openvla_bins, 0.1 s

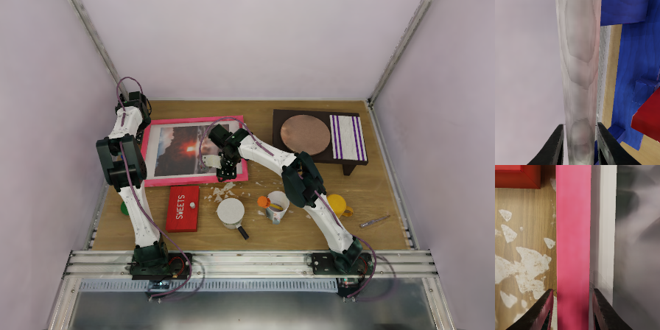R -103 45 1027, -35 54 77, -7 -83 55, 21. L -497 -90 1039, -70 38 60, 71 34 62, 16. Camera 950, 0 -51 -86

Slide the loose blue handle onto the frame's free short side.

128 128 128 128 128 128 27 128 128 128 128 128 128 0
